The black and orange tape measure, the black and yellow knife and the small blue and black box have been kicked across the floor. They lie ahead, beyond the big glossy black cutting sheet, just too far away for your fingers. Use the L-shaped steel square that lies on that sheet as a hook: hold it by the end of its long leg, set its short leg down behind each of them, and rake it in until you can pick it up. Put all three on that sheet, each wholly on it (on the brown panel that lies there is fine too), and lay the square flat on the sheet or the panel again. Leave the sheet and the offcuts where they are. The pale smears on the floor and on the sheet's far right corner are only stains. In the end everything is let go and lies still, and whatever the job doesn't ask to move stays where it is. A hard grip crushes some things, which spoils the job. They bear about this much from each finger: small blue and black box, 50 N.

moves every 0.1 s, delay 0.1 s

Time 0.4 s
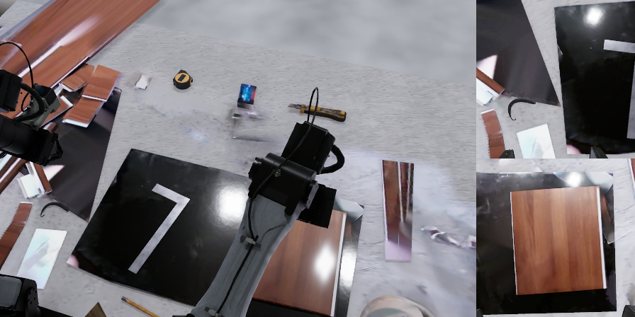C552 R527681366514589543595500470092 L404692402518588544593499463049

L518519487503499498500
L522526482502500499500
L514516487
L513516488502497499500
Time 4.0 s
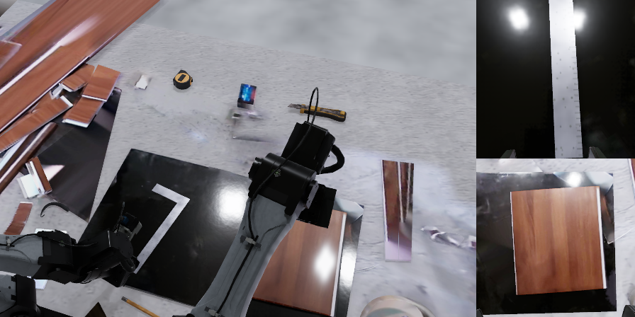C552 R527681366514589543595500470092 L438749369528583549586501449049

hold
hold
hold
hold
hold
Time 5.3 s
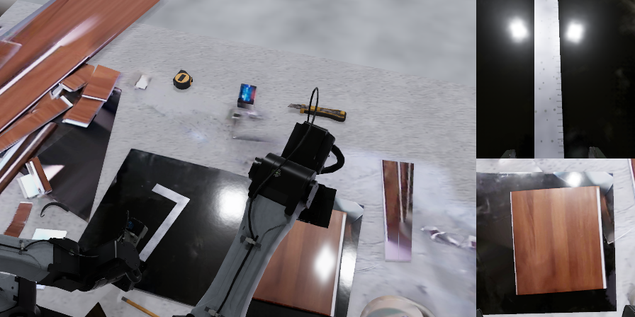C552 R527681365514589543595500470092 L443752369531578555587500450049

L498510502
L498508501
L498508501
L499508501
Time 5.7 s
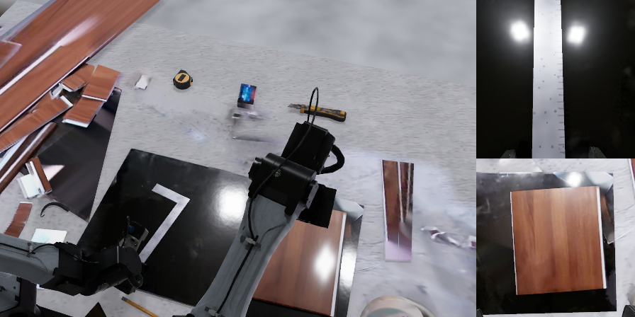C552 R527681365514589543595500470092 L443755369531577555587500451049

L499509501
L498508501
L496508499
L495508498498500503500
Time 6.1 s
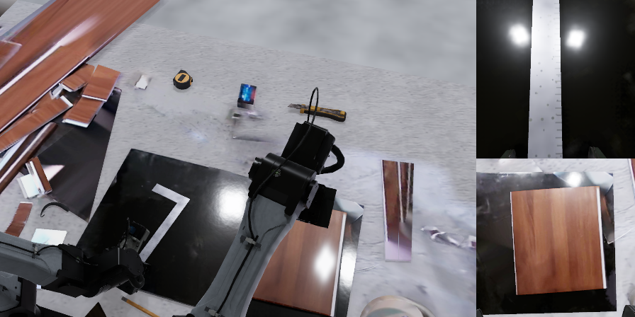C552 R527681365514589543595500470092 L444756370532575557588500452049

L495508497498500503500
L495508497498500503500
L495508498497500503500
L495508498497500503500
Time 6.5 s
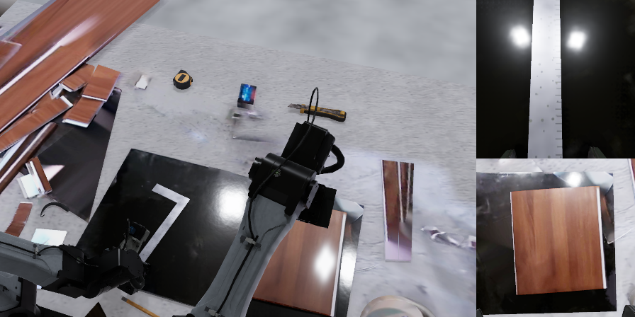C552 R527681365514589543595500470092 L444756370532575558588500452049

L495508497497501503500
L495508497497501503500
L495508497497501503460
L495508497497501503460
L495508497497501503472
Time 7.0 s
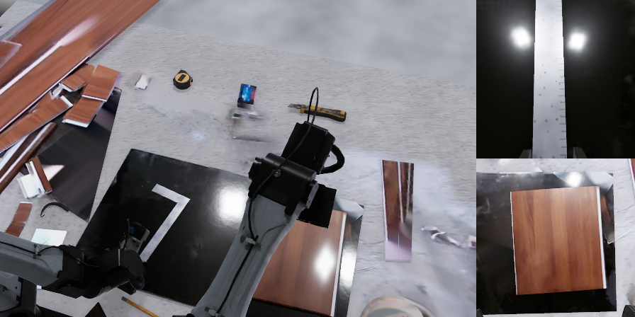C552 R527681365514589543595500470092 L444756370531575558588500452022

L495508497497501503479
L495508497497501503479
L495508497497501503479
L495508497497501503490
L494508497497501503490
L494508497497501503490
L495508497497501503490
L495508497497501503490
L494508497497501503490
L494508497497501503490
L495508497497501503490
L494508497497501503490
L494508497497501503490
L500494506500501501490
L505479515504501499490
L510461526505501498490
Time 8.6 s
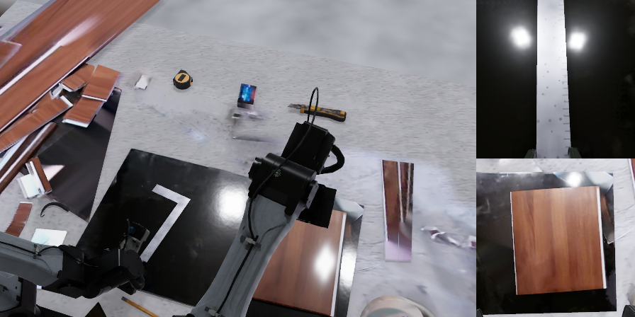C552 R527681365514589543595500470092 L443756371530575559588502452022

L517444536505501497490
L523446544505503494490
L521459546505505494490
L513475545504506497490
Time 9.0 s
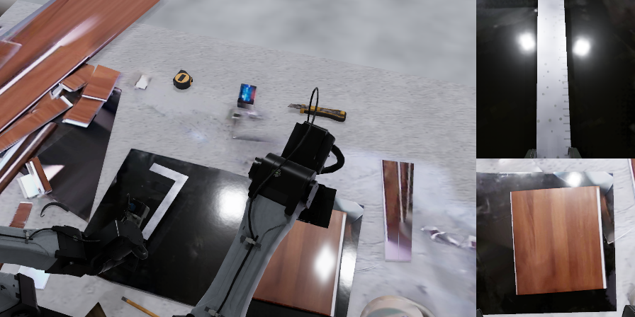C552 R527681365514589543595500470092 L445744384530572563590501456022

L512483531503507499490
L513485532503507499490
L514484537503507498490
L513482547504505497490
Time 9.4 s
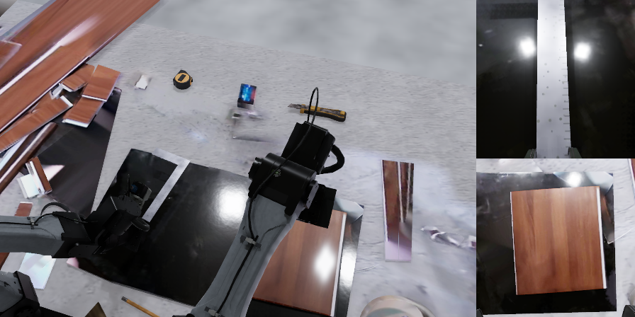C552 R527681365514589543595500470092 L445744394530572563589502455022

L513482535503506497490
L513482535503506497490
L513482540504506497490
L513481549505505496490
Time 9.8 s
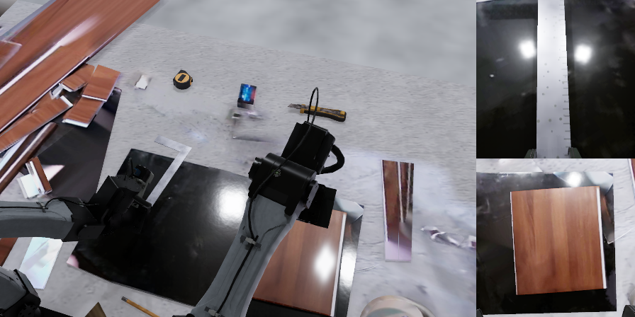C552 R527681365514589543595500470092 L445744405531572563589501455022

L512482538504506497490
L512482538504506497490
L512481542505506497490
L512480551505505496490
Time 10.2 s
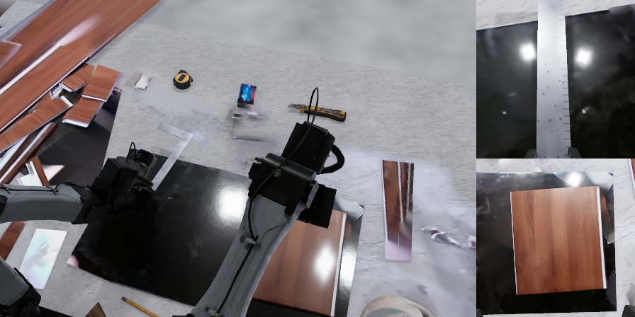C552 R527681365514589543595500470092 L446743416531571563589501454022

L511480539505505496490
L511480539505506496490
L511480543505506496490
L510480552506505496490
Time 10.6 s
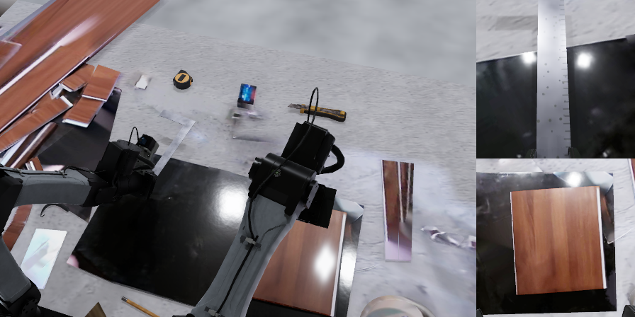C552 R527681365514589543595500470092 L447743428532570563589501454022

L509480541506505496490
L509480540506505497490
L510480544506505496490
L509480552506505496490
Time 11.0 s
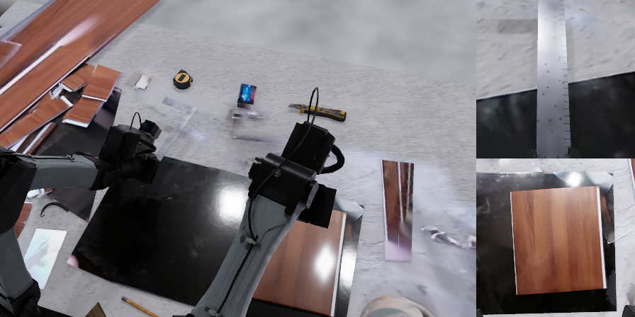C552 R527681365514589543595500470092 L448742439533568565589501454022

L506481540505504497490
L506481540505505497490
L507481543505505497490
L506481552505505497490
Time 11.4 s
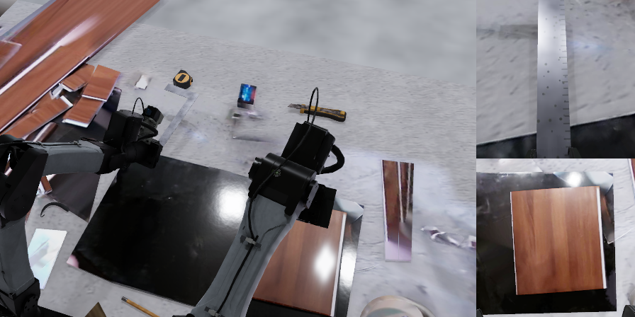C552 R527681365514589543595500470092 L449741451534567566589500454022

L504482540505504497490
L505481540505505497490
L506481543505505497490
L506480551506505497490
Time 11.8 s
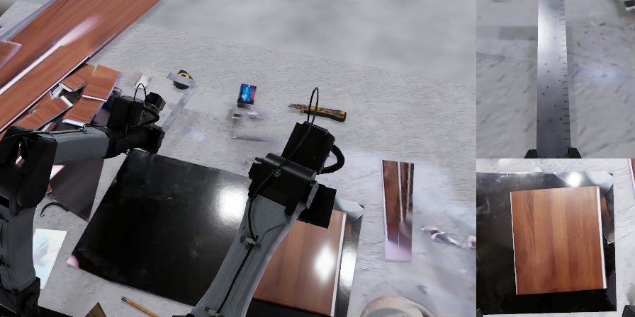C552 R527681365514589543595500470092 L449741463535566566589500454022

L503481539506504497490
L504484539505504497490
L507485541505505497490
L507486545506505497490
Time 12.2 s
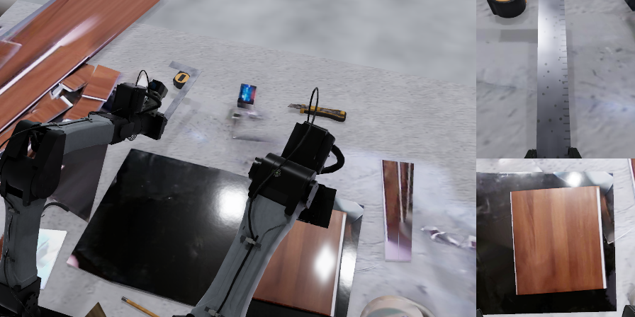C552 R527681365514589543595500470092 L451741475536565567589500454022

L504486536505504498490
L505489529504504498490
L508489525504504498490
L509490523504504498490
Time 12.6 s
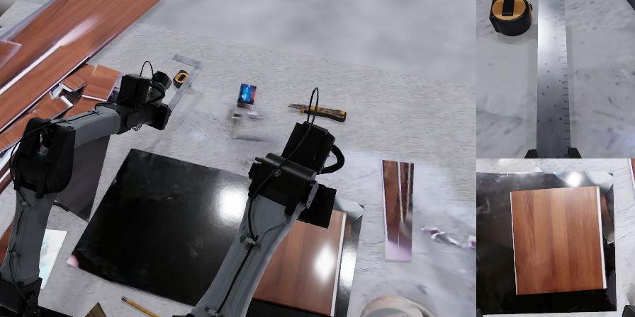C552 R527681365514589543595500470092 L452743483536564568588500453022

L507491520504504498490
L506490518504504498490
L506488516504504498490
L506487516504504498490
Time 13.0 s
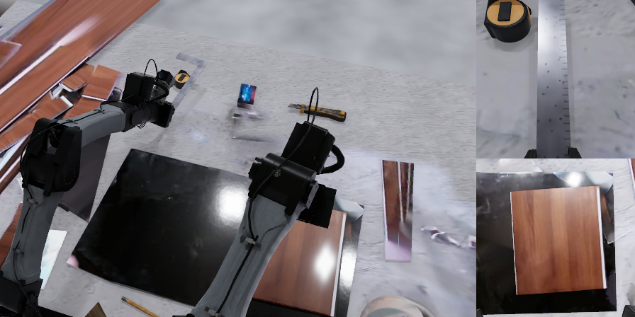C552 R527681365514589543595500470092 L453746487536565567588500453022

L506487515504504498490
L506488515503504498490
L505488513503504499490
L504486511504504498490
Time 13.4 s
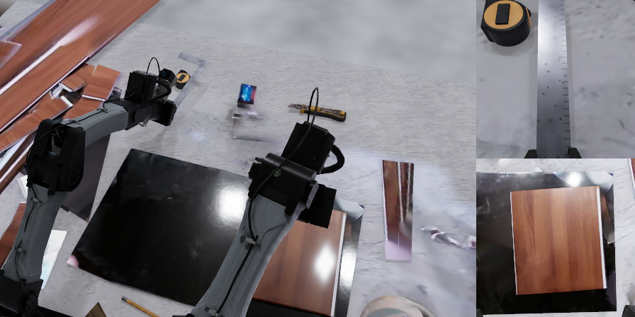C552 R527681365514589543595500470092 L454747489535566567588500453022

L503484509504504498490
L503483509504504498490
L503483509505504498490
L503483508505504498490
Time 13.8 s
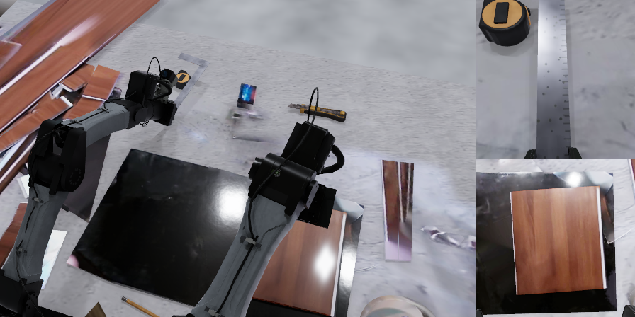C552 R527681365514589543595500470092 L454747489535566567588500453022

L503484508504504498490
L503484508504504498490
L503484508504504498490
L503484508504504498490
L503484508504504498490
L503484508504504498490
L501486507504503498490
L499492504502502499490
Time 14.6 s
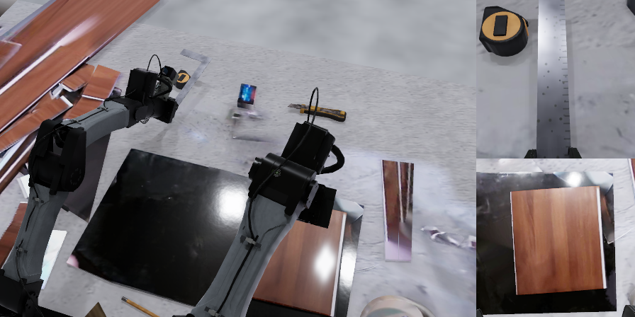C552 R527681365514589543595500470092 L456744491538563567587500451022

L498496503
L499496502
L499497502
L499498502
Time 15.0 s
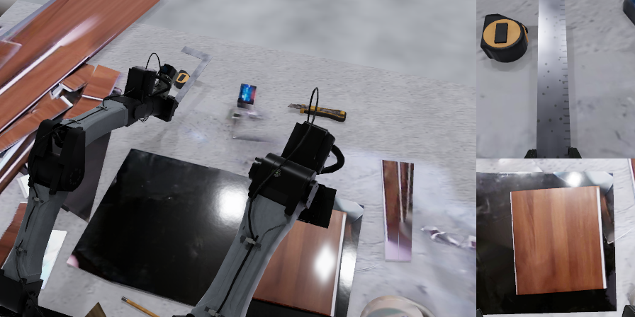C552 R527681365514589543595500470092 L456744491539563567587500450022

L498498502
L498498502
L498498502
L499498502
L498498502
L498498502
L498498502
L499498501
L499498501
L499499501
L497510502495500503490
L495522503490499505490
L495526504490499506490
L495526504492499505490
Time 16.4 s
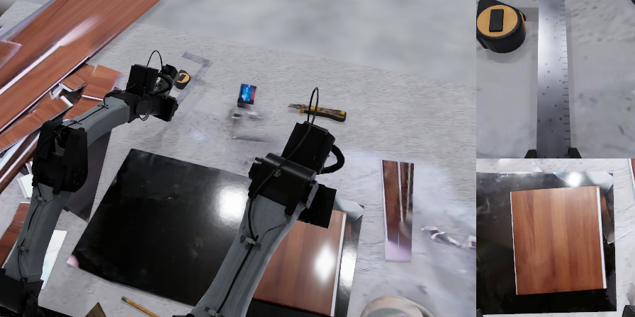C552 R527681365514589543595500470092 L455749491536571561587499450022

L496518504496499503490
L497512505498499502490
L497504504
L497501503
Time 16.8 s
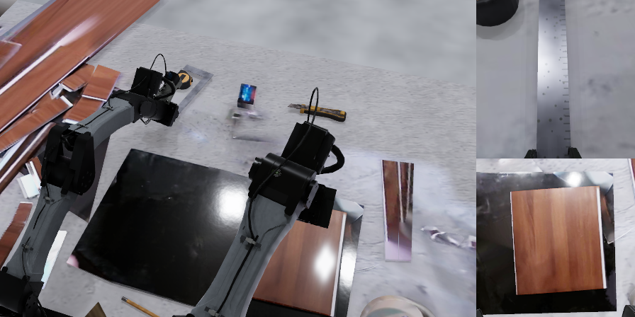C552 R527681365514589543595500470092 L455755491534575557587498450022

L490495502499499502490
L484490502498499503490
L480485503498499503490
L479483504498499503490
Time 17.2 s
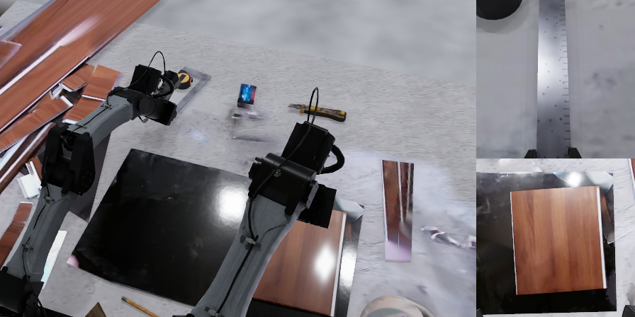C552 R527681365514589543595500470092 L451752491532578554587499451022

L481487492498500502490
L485490482498500502490
L484492468497500502490
L483481463
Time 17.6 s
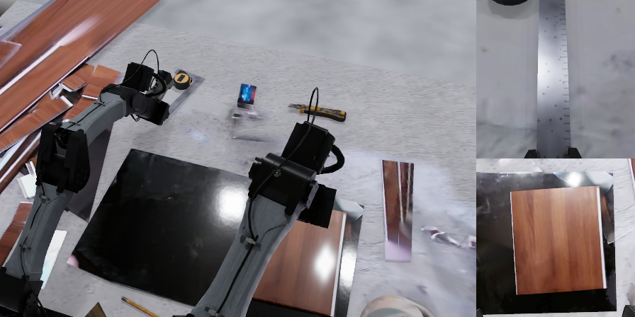C552 R527681365514589543595500470092 L447753487530580551586499450023

L483483458
L483485456
L487486467
L487486467
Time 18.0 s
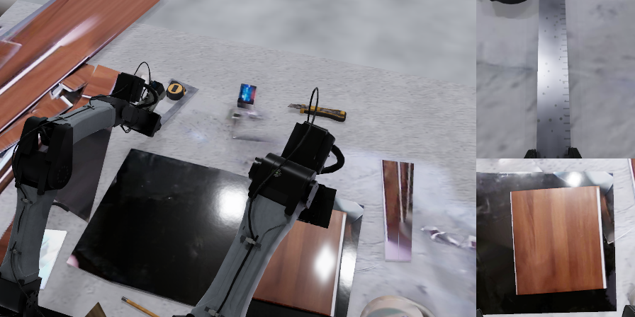C552 R527681365514589543595500470092 L442752474530581550586499450023

L486487464
L487487467
L486486466
L484488463
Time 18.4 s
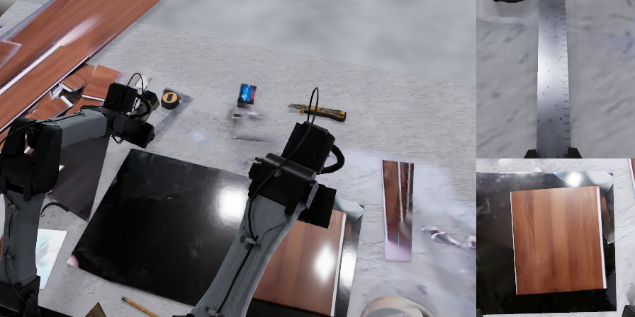C552 R527681365514589543595500470092 L439752465530581550586499449023

L486489467
L483489466
L480491464
L482491468
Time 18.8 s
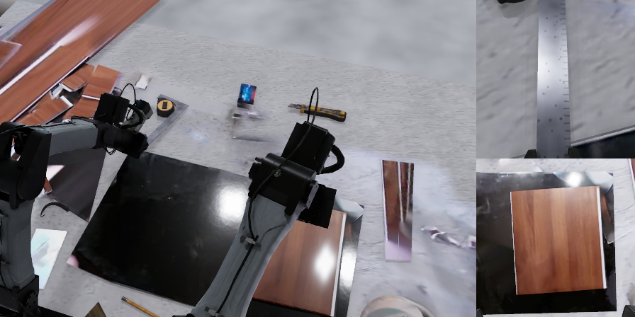C552 R527681365514589543595500470092 L434751455530581551586499450023

L481492467
L480494463500499500490
L482495467
L482495465
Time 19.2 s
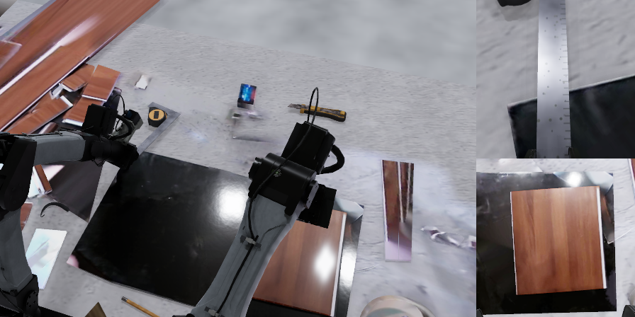C552 R527681365514589543595500470092 L429750445530581551587499450023

L480497462
L482497466
L489497478
L494498488
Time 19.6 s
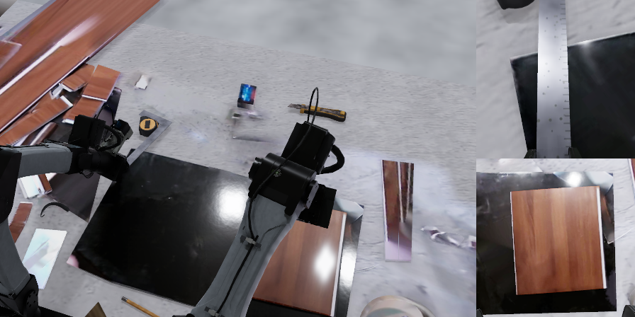C552 R527681365514589543595500470092 L425749438530581551587499450023

L506496498
L516494506501499499490
L517480511506499497490
L515470513510499495490
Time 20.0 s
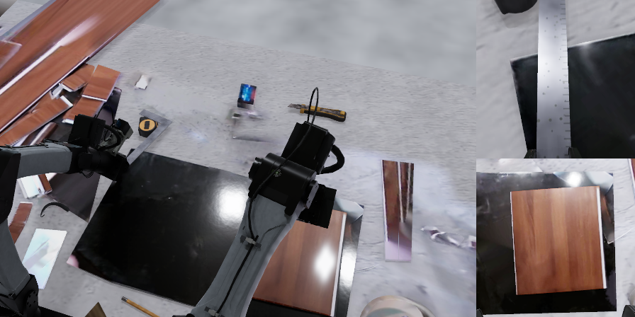C552 R527681365514589543595500470092 L427747439531580552586500450023

L507471506512498493490
L503472501514498492490
L510480483509496494490
L518494466501494497490
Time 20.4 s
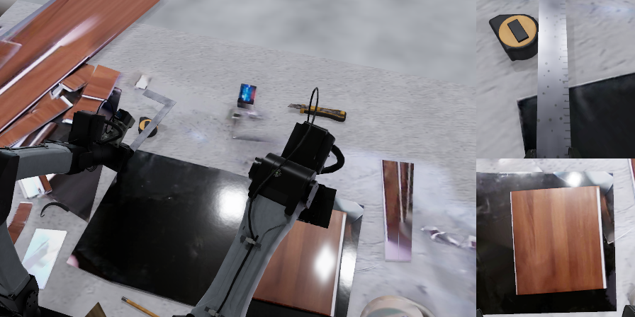C552 R527681365514589543595500470092 L430740443535569564587502450023

L526502459497492499490
L517500471498491499490
L512498473499488499490
L512499470499487500490
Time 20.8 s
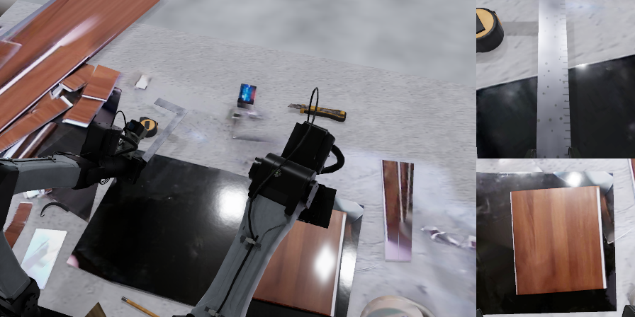C552 R527681365514589543595500470092 L440741433534570562588500452023

L517500463498487500490
L510499473499489500490
L507499475499487500490
L509499472499486501490
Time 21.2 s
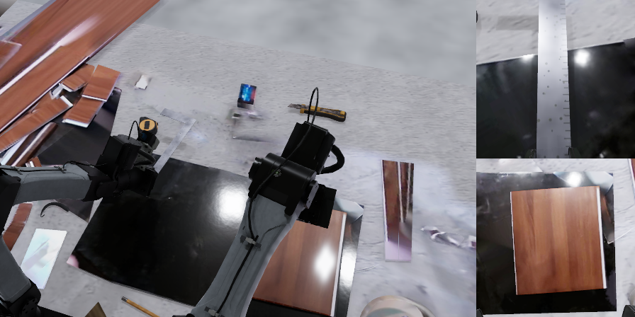C552 R527681365514589543595500470092 L447742424530573562590500457023

L517498466500486500490
L511493478502488499490
L510491482503486498490
L513491480502485499490
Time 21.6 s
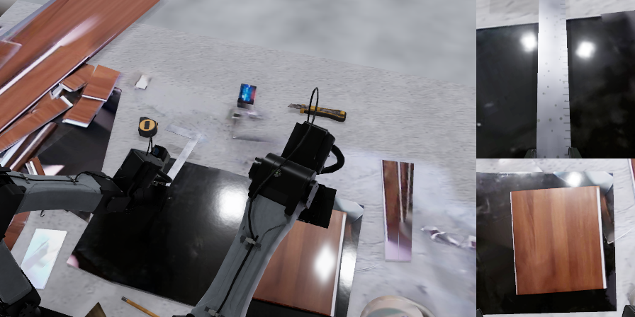C552 R527681365514589543595500470092 L453744413524576560593501462023

L522490475503485498490
L516491485504487497490
L513495485503486498490
L513497481502485500490
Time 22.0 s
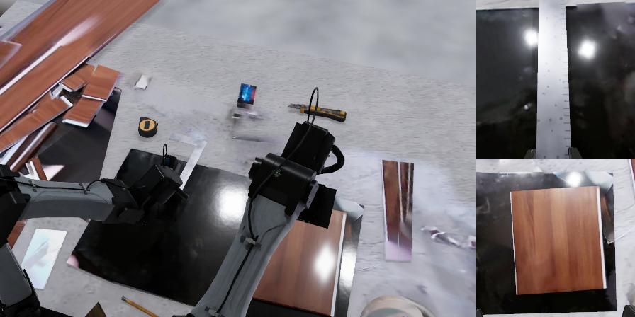C552 R527681365514589543595500470092 L461743405520577561595500469023

L522497474502486500490
L516495483503488498490
L515494485504487497490
L515495482504486499490
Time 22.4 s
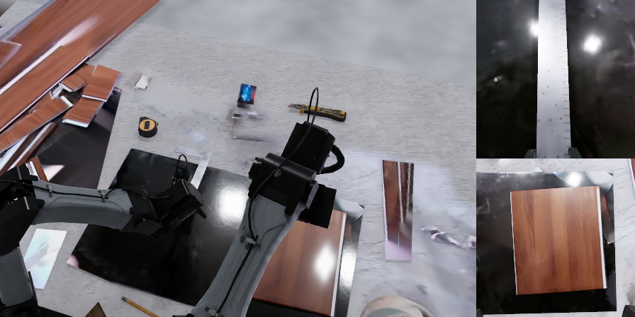C552 R527681365514589543595500470092 L468744397514579559597501475023

L522496475503486499490
L516496483504488498490
L514501486505488496490
L512506487506488498490
